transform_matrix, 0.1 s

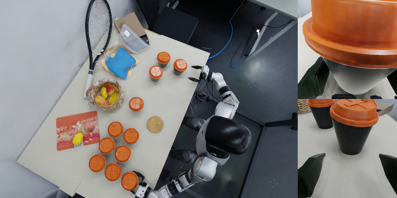R 191 -389 47, 98 8 -19, 8 -100 -1, 81. L 283 364 34, 98 -13 -17, -13 -99 1, 69. Camera 277 126 955, 11 -24 -96, -91 -41 0
right matrix: 0.191 0.078 0.978 0.191 0.007 -0.997 0.078 -0.389 0.982 -0.008 -0.191 0.047; gripper: 0.081
left matrix: 0.168 -0.130 0.977 0.283 -0.012 -0.991 -0.130 0.364 0.986 0.010 -0.169 0.034; gripper: 0.069

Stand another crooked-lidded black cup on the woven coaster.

right matrix: 0.193 0.078 0.978 0.192 0.007 -0.997 0.078 -0.389 0.981 -0.008 -0.193 0.045; gripper: 0.082
left matrix: 0.169 -0.130 0.977 0.283 -0.012 -0.991 -0.130 0.364 0.986 0.010 -0.169 0.034; gripper: 0.061
